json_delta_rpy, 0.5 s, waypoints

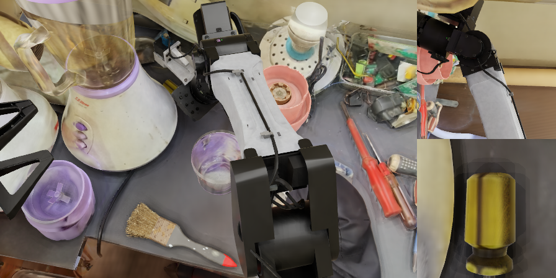R 524 91 14, 22 37 -90, 82 -57 -3, 7. L 283 205 298, 77 -61 -18, 10 -16 98, 94. Camera 123 -1 666, 45 6 -89, 14 -99 0

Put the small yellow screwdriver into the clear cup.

{"right": {"position": {"x": 6.7, "y": -4.4, "z": 17.2}, "rotation": {"roll": -1.0, "pitch": 0.9, "yaw": 0.0}, "grip": 0.00}, "left": {"position": {"x": 0.0, "y": 0.0, "z": 0.1}, "grip": 1.00}}
